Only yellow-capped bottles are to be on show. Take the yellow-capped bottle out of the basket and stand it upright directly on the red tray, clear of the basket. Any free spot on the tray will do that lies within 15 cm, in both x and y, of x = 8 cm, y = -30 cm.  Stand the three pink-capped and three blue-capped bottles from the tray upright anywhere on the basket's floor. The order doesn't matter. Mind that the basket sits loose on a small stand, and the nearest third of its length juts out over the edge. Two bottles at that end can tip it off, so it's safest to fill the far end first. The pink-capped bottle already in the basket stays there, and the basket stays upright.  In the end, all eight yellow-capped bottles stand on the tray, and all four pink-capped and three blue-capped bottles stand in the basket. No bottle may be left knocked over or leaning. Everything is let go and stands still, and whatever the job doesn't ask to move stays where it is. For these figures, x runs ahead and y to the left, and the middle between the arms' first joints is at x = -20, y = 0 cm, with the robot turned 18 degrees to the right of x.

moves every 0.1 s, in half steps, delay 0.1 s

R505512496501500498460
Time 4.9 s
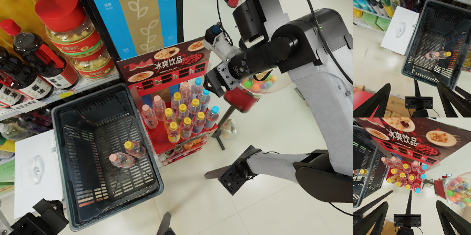C569 R529602321469589533574501567092 L426604230470590532573500569092

R510526492503502499460
R519544486509506504479
R528550480517510511500
R529540478515510510500
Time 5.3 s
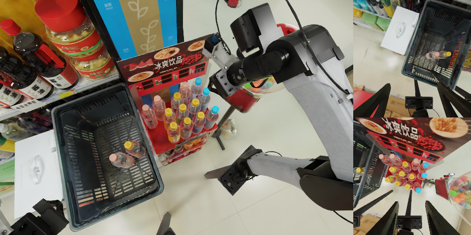C569 R531609320469589533575501567052 L426604230470590532573500569092

R530542479516514513500
R528552483519516515500
R530556479517516514500
R530556479521518516500
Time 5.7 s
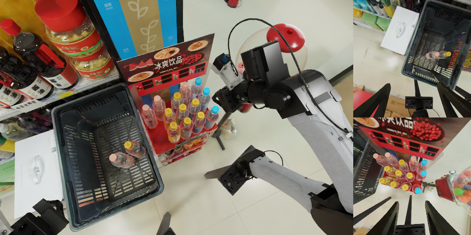C569 R536619315465583544578500562051 L426604230470590532573500569092

R529558481524520518500
R527552484519518515500
R528552487519520515500
R529558493523522515500
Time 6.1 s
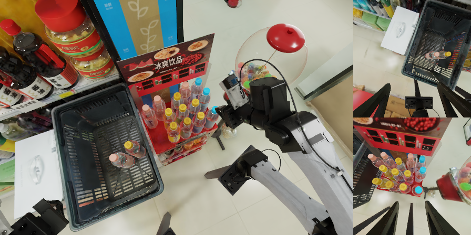C569 R540629311461573557583500556051 L426604230470590532573500569092

R528556490520520513500
R524552499518520509500
R518544509516518508500
R515542510513516506500
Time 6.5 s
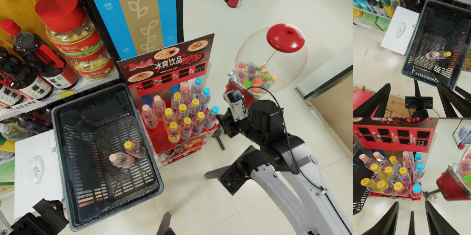C569 R543639309462564567587500549051 L426604230470590532573500569092

R513534509511514505500
R511524509511512505500
R507512507509508504500
R502506511507506504500
